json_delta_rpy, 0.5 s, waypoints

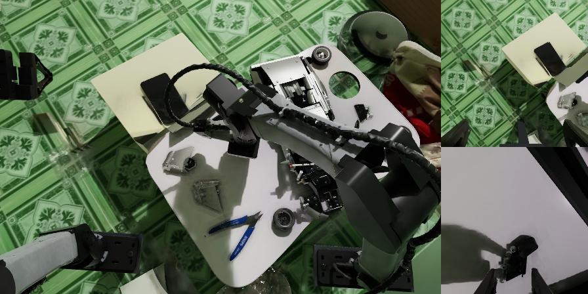R 270 -28 21, 7 0 -100, 99 -13 7, 36. L 274 345 310, 45 -1 -89, 0 -100 1, 93. Camera 52 0 746, 27 4 -96, 6 -100 -2

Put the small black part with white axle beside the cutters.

{"right": {"position": {"x": -44.4, "y": -96.9, "z": 91.5}, "rotation": {"roll": 4.7, "pitch": 2.5, "yaw": 13.3}, "grip": 0.16}, "left": {"position": {"x": -0.1, "y": 0.0, "z": 0.1}}}
